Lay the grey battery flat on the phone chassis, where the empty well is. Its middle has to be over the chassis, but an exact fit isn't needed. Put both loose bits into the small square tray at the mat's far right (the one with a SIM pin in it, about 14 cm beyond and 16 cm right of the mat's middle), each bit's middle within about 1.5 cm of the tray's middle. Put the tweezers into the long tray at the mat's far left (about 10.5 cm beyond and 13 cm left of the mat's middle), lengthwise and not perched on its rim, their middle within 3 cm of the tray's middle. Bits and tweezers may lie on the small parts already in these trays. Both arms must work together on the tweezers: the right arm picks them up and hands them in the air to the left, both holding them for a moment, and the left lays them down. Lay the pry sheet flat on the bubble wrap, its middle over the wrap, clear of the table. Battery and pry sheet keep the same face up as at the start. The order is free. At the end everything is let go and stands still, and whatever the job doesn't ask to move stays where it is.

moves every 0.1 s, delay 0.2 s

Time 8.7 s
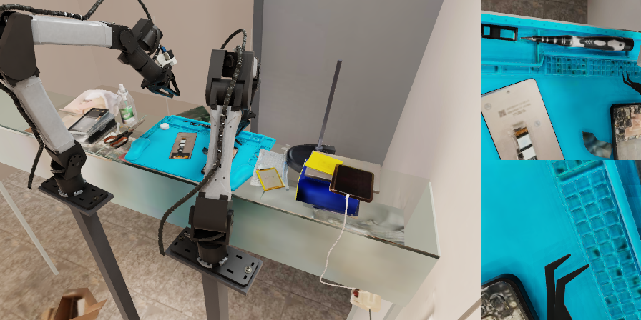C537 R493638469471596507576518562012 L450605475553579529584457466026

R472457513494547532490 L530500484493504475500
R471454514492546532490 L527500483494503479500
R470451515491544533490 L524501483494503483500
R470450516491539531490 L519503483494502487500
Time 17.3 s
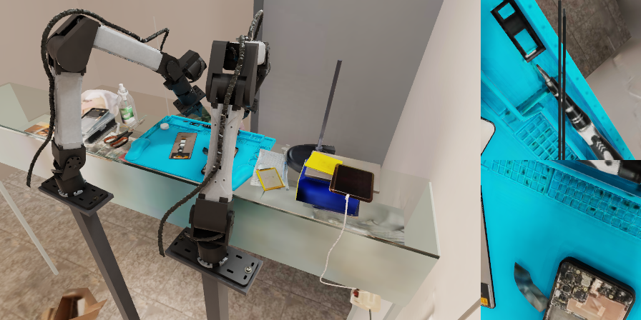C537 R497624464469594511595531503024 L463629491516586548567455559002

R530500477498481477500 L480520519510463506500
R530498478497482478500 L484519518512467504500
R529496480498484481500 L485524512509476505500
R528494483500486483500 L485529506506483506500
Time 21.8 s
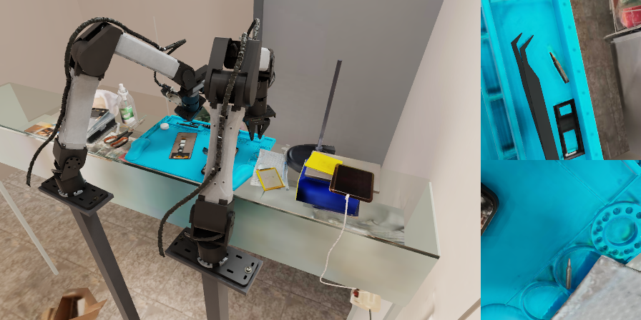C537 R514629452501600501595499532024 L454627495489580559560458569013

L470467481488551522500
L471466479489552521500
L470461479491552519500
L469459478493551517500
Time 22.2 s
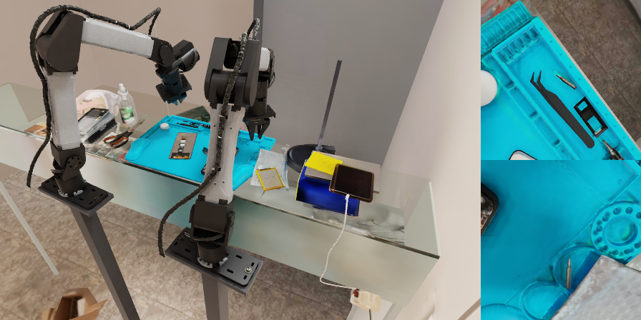C537 R514629452501600501595499532024 L443614491496585552591481538013

L469459478494546514500
L470459478495540511500
L478464483497529507500
L485467487499520503500
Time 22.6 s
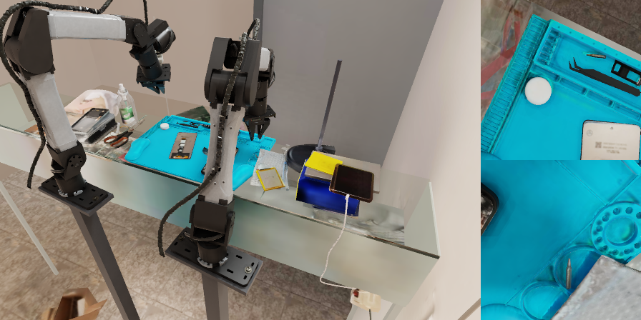C537 R514629452501600501595499532024 L430601484504590544600499493013

L495478492500513500500
L500485497500507498500
L503489501501504497500
L504489503502502496500
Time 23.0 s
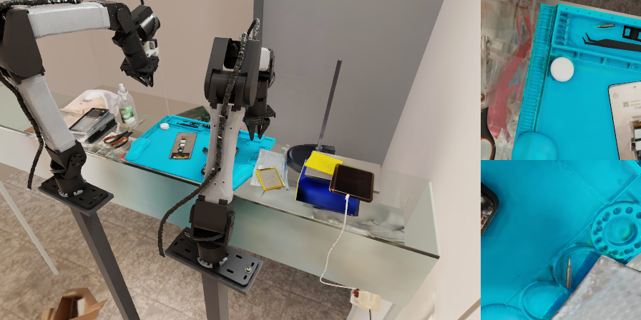C537 R514629452501600501595499532024 L427597480505591541598503480013

L504489505503500495500
L504488506504500495500
L504489506504499495500
L504491505503500496500
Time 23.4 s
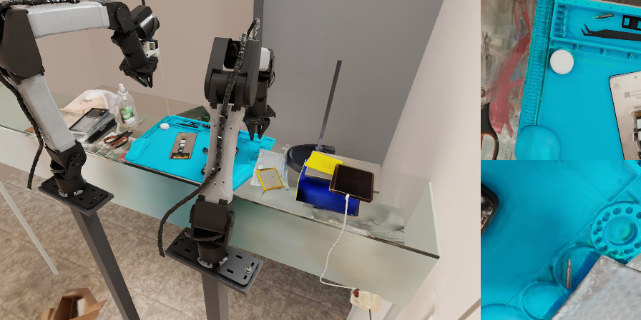C537 R514629452501600501595499532024 L427596480506591540598503479013

L503493504503500497500
L502496503502500498500
L501498502
hold
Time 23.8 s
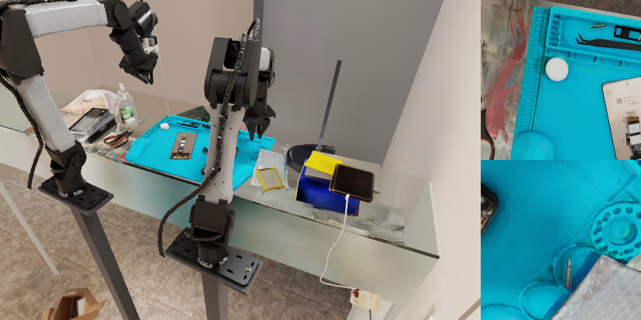C537 R514629452501600501595499532024 L427594481509590542598500479013

hold
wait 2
R503509509503500499492
R506518517506501498492
R506530512504501499500
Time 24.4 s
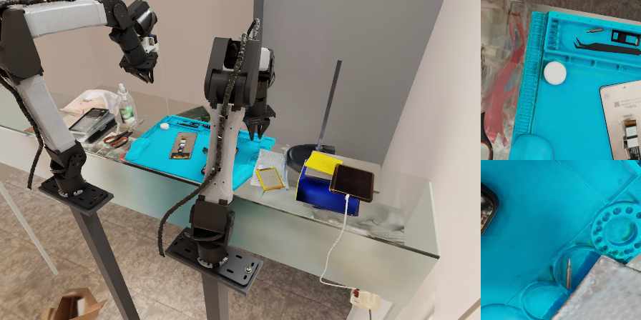C537 R514629452501600501595499532020 L428594481510590543598500479013

R505537505501502500500
R503532500
R501525500500501500500
R500516502
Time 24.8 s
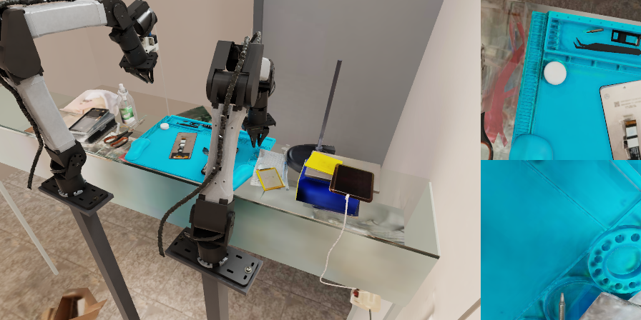C537 R515640453501600501595499531016 L428594481510590543598500479013

R500512504501501500500
R500509502
R499508500499501500500
R499505499
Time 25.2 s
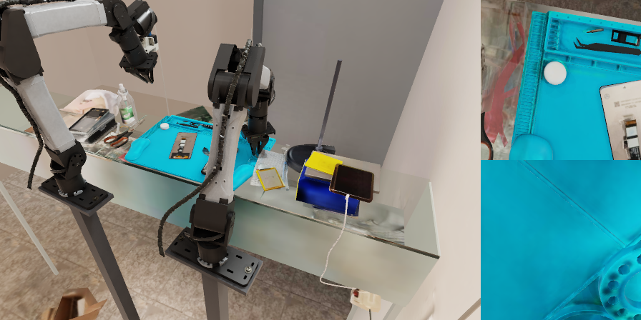C537 R515645452501600501595499531016 L428594481510590543598500479013

R499503500
hold
hold
hold
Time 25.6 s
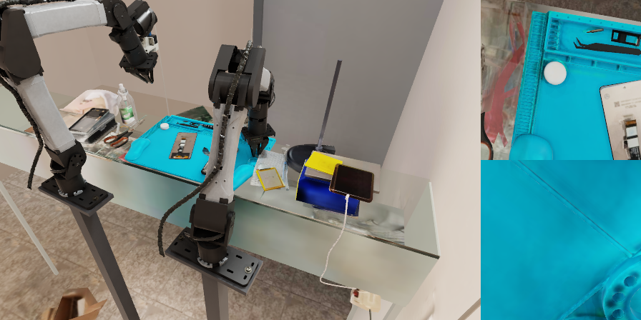C537 R515646452501600500595499531016 L428594481510590543598500479013

R499501500500501500494
R499501500500501500494
R499500500500500500492
R500500500500500500493
R500500500500500500495
hold
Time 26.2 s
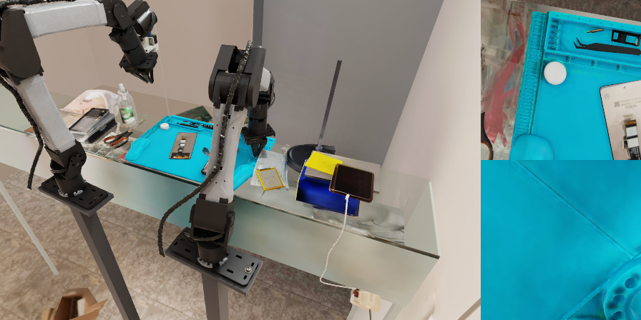C537 R515646452500600500595500531003 L428594481510590543598500479013

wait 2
R500494500500500500504
R500488500
R500477502
R501465504
R502463508
R502467508
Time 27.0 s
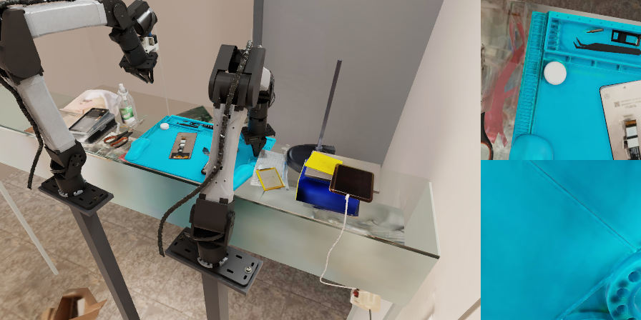C537 R515643453500600499595500531003 L428594481510590543598500479013

R500478502
R499485498
R499491497
R500492499
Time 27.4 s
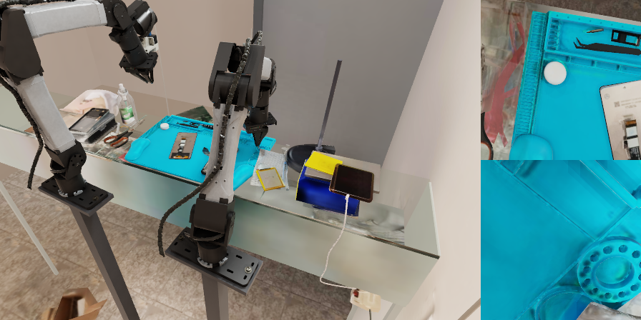C537 R515637455501600501595499531003 L428594481510590543598500479013

R500492500
R500492501
R501493502
R501494502
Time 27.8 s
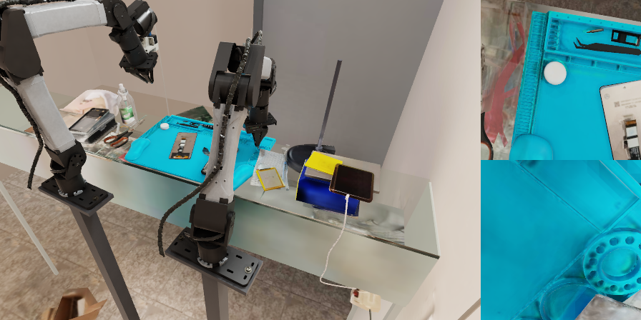C537 R515636454500600499595500531003 L428594481510590543598500479013

R500496501
R500498500
hold
hold
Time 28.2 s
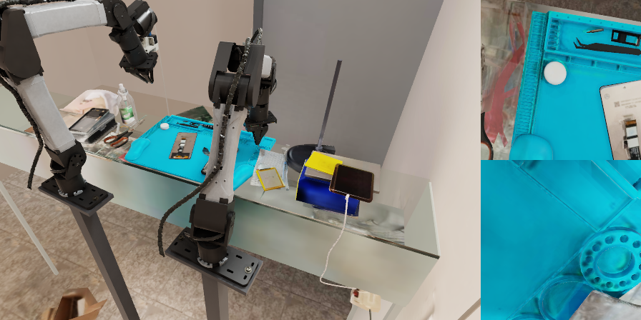C537 R515636455500600500595500531003 L428594481510590543598500479013

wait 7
R500499507500497500500
R499500514500494500500
R500500530503482499500
R501507539504470498500
R498514539503461496500
R496515535503456495500
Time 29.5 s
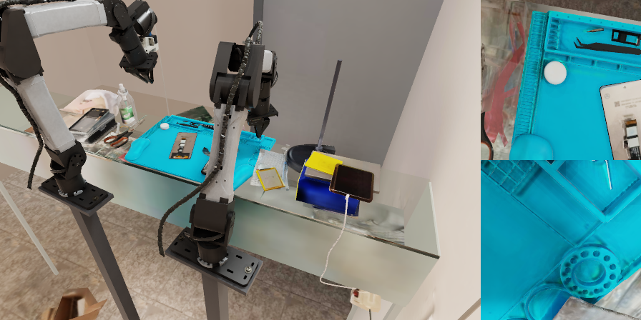C537 R517631463502600507592495540002 L428594481510590543598500479013

R497514531503458495500
R499513530504460494500
R501516528504465494500
R500519526504468494500
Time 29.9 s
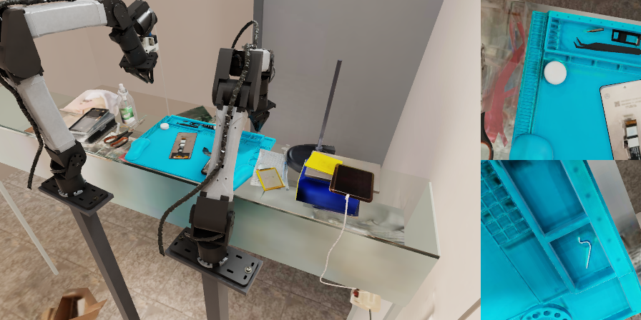C537 R516632473503599513570489571002 L428594481510590543598500479013

R498525518502476496500
R497530511500483497500
R497530505499489499500
R496533500497493500500
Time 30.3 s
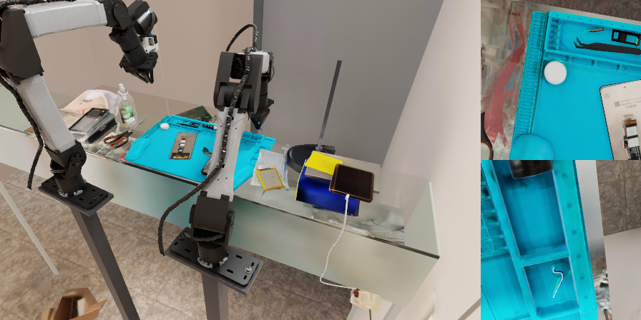C537 R517635478504598517551483585002 L428594481510590543598500479013

R496531498496495500500
R496529497496497501500
R496525498496497501500
R496523498496497501500
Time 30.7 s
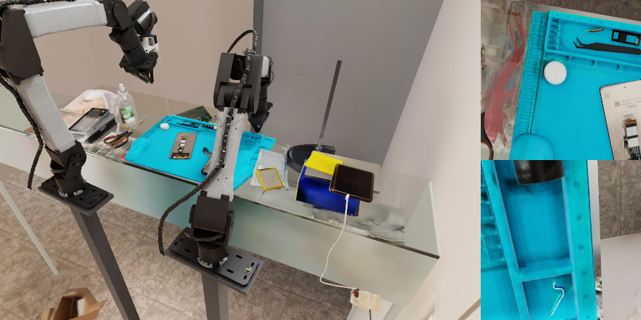C537 R516639478504598517547483587002 L428594481510590543598500479013

R497521499497497500500
R497520499497498500500
R497520499497498501500
R496519498497498501500
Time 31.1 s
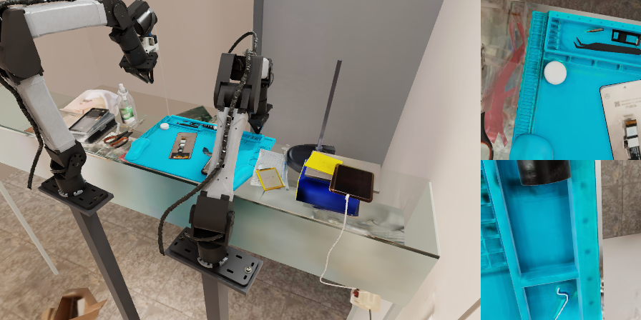C537 R516640478504599517547483587002 L428594481510590543598500479013

R497517498497498501500
R497512498
R498504500
hold
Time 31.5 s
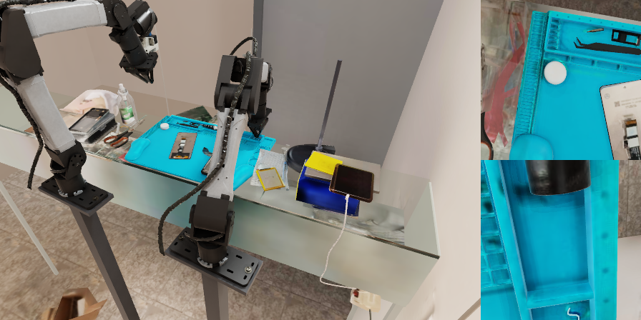C537 R516644477503599514546486588002 L428594481510590543598500479013

hold
R500499500500500500514
R500499500500500500507
hold
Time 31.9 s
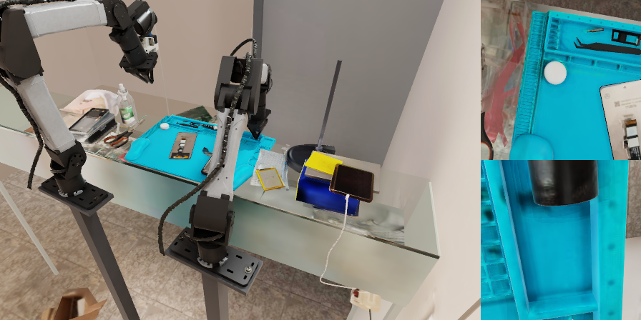C537 R516644477503599514545486588009 L428594481510590543598500479013

hold
hold
hold
hold
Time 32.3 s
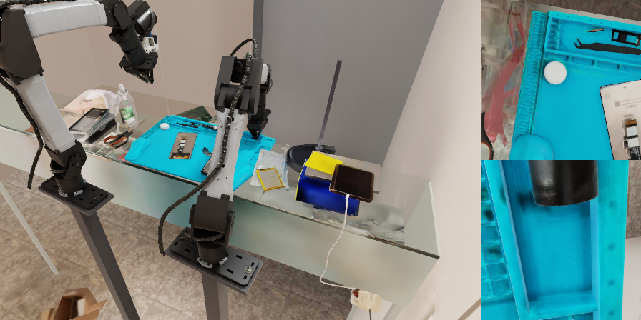C537 R516644477503599514545486588009 L428594481510590543598500479013

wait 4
R500489500
R500478500
R496469490499513502500
R491463480499525504500
R484466465497540506500
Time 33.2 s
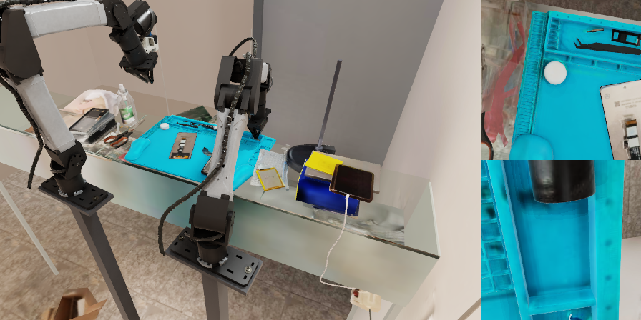C537 R516642478503599514546486588009 L428594481510590543598500479013

R480466456497550507500
R478470453498556506500
R478477453498559505500
R478482452498560505500
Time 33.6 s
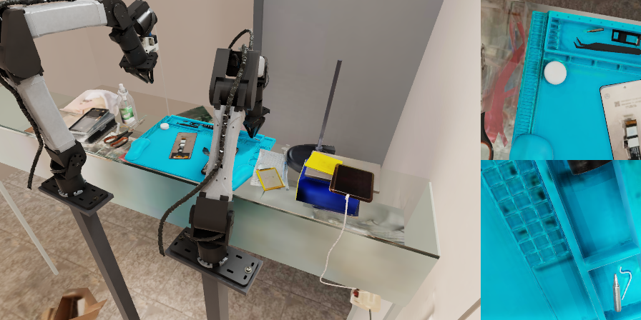C537 R510636465502600507577494564009 L428594481510590543598500479013

R479484454499560503500
R479484453500559502500
R478484452500558501500
R478484453501551500500
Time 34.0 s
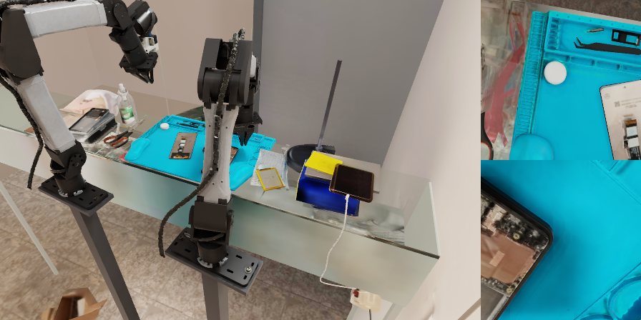C537 R502634448500600499599500515009 L428594481510590543598500479013

R478485454501544500500
R482486463502532499500
R486488472503523499500
R493491486503514499500
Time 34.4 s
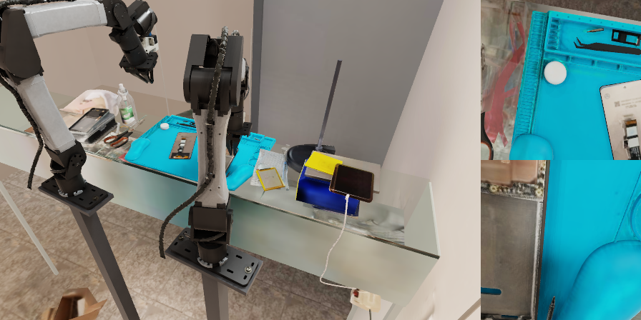C537 R495632431499600496597500474009 L428594481510590543598500479013

R498493494503509499500
R501494499503506499500
R502495499502504499500
R502495499502503499500
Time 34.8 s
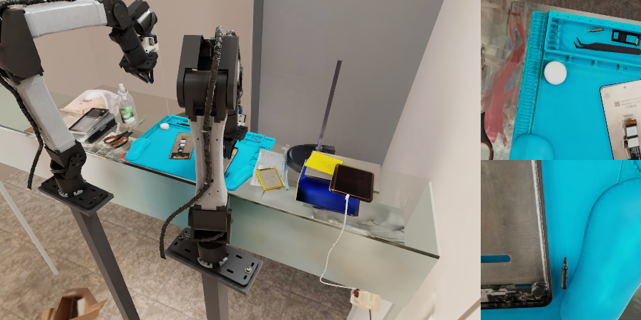C537 R493630428499600497594500465009 L428594481510590543598500479013

R502494499502503499500
R502495499502502499500
R501496499
R501498499
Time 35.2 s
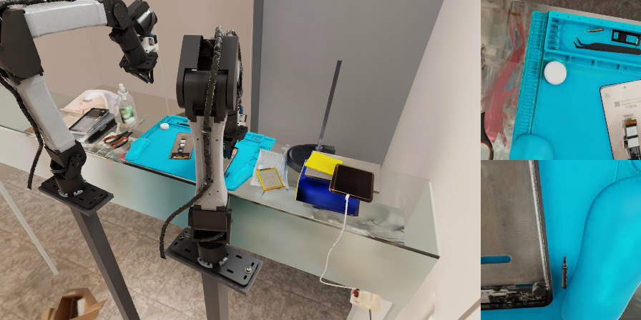C537 R493630428500600499593500463009 L428594481510590543598500479013

hold
hold
hold
R504505510502500500500
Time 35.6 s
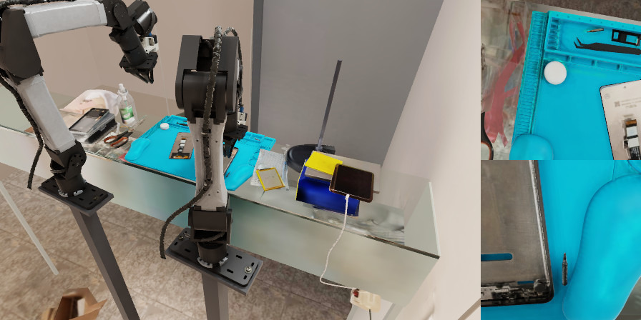C537 R493629428500600500593500463009 L428594481510590543598500479013

R507510521504501500500
R511519531504502500500
R515527539502504500500
R516529536502504500500
R513528531502503500500
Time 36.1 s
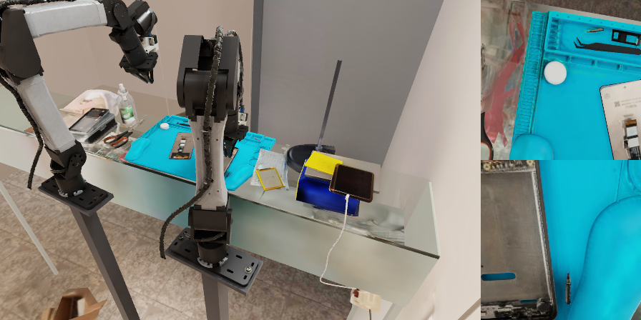C537 R494633432500600500592500461009 L428594481510590543598500479013

R508523518
R505520511501501500500
R503517507
R503518502498501500500
